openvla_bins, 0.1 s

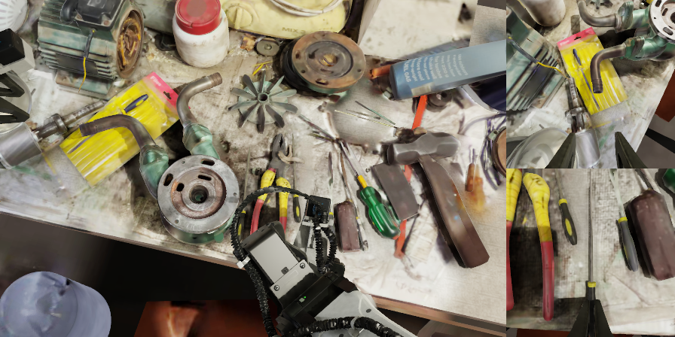R 75 139 797, 10 -12 99, 98 19 -8, 5. L -324 -89 734, 56 15 82, 31 88 -37, 37. Camera 806, 0 -38 -93

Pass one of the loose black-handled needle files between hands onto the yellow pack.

128 125 120 127 125 120 0 133 131 127 135 131 134 98
